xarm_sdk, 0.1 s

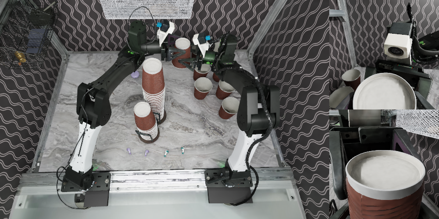R 495 -122 249, 30 95 -10, 95 -30 -2, 76. L 498 -111 295, 4 -100 -3, -100 -4 2, 66. Camera -46 -25 830, 43 -1 -90, -2 -100 0
right.set_servo_cartesian([494.9, -121.8, 249.1, -170.6, -84.2, 62.9])
right.set_gripper_position(717)
left.set_servo_cartesian([498.1, -110.9, 294.5, 144.2, -87.7, -51.8])
left.set_gripper_position(626)

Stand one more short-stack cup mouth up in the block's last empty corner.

right.set_servo_cartesian([489.6, -123.4, 248.8, -169.9, -84.2, 63.8])
right.set_gripper_position(848)
left.set_servo_cartesian([498.4, -110.9, 296.2, 145.1, -87.8, -52.2])
left.set_gripper_position(599)
